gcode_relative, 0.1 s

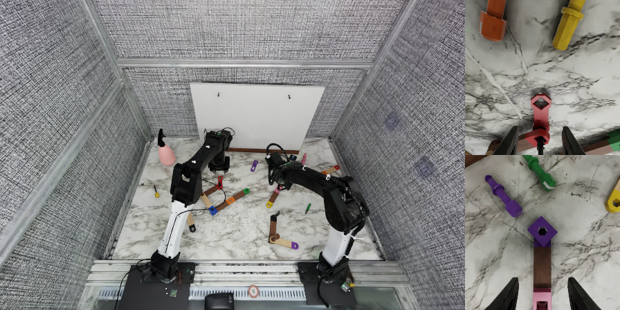R 397 -199 64, 44 -29 -85, -55 -83 0, 50. L 440 122 63, 0 0 -100, 0 -100 0, 44. Camera -124 59 886, 64 0 -77, 0 -100 0

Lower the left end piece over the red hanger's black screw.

T1 G91 G1 X0.0 Y0.0 Z0.0 A0.0 B0.0 C0.0 S50.3
T2 G91 G1 X-1.7 Y0.3 Z-7.3 A0.1 B0.3 C0.0 S44.3
